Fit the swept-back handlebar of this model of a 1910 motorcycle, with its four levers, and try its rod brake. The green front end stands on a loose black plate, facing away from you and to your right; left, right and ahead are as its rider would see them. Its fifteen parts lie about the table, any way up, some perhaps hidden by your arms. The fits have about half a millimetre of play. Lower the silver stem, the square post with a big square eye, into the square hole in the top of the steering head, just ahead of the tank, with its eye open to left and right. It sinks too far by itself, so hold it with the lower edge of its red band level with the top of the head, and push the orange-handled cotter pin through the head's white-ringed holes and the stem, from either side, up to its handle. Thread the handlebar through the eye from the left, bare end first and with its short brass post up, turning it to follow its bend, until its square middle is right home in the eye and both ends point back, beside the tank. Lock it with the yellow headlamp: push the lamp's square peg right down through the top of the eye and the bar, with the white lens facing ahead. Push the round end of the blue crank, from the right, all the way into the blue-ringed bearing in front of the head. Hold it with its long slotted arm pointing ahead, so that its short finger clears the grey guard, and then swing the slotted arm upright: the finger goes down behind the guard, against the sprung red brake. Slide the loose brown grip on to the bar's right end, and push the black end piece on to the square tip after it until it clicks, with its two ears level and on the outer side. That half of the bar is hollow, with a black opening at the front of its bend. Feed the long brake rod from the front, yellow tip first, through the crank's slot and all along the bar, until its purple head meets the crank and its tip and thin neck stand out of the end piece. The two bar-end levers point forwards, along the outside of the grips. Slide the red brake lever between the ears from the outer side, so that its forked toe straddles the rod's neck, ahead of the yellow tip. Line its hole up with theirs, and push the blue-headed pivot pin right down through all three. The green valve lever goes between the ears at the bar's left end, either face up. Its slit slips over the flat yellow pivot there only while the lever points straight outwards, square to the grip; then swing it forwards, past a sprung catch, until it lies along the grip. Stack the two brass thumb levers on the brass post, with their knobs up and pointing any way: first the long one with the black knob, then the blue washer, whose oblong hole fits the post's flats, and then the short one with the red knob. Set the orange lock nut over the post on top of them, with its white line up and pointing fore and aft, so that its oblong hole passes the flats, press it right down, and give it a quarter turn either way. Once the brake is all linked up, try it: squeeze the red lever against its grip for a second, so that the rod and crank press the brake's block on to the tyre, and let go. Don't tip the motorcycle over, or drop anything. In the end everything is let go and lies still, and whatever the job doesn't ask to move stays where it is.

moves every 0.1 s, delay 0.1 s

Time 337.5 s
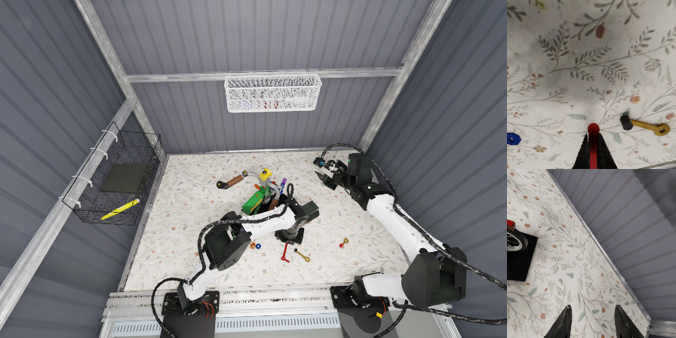C551 R562666383458546578554444562040 L535716325505600504595497468007

L514446482503487493494
L516441481504487491494
L517437477504488490494
L514436475504487490494
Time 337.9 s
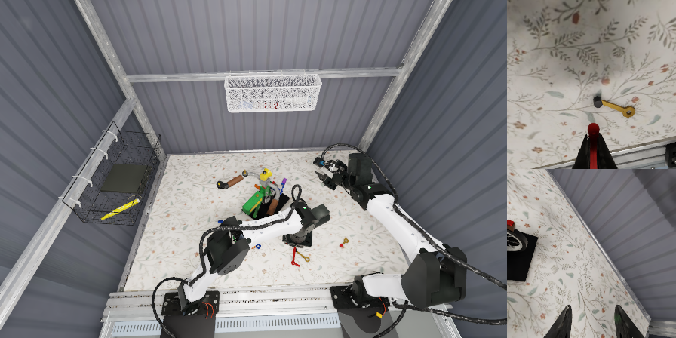C551 R562666383458546578554444562040 L542707319509599505597493477007

L512437475503487490494
L508438475502487490494
L505438474502486490494
L504438474502486489494
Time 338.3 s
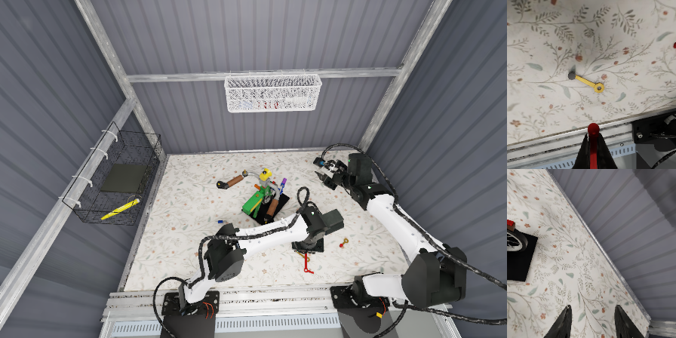C551 R562666383458546578554444562040 L548696311515599507598486486007

L502437472501486489494
L500437472501486488494
L498437473500486488494
L495436474499486488494
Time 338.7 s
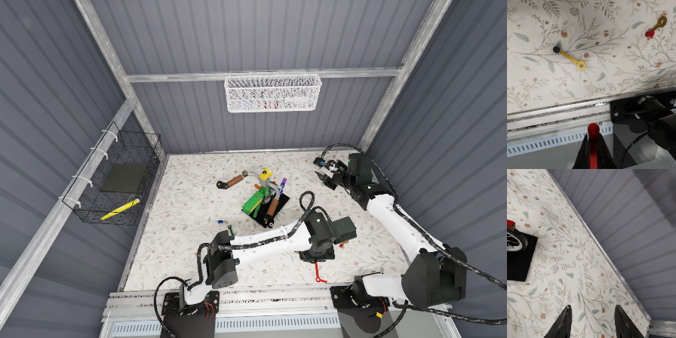C551 R562666383458546578554444562040 L552685301522597507598479496007

L495435475498487487494
L494435475498487486494
L491447483499490489494
L490447493496488487494
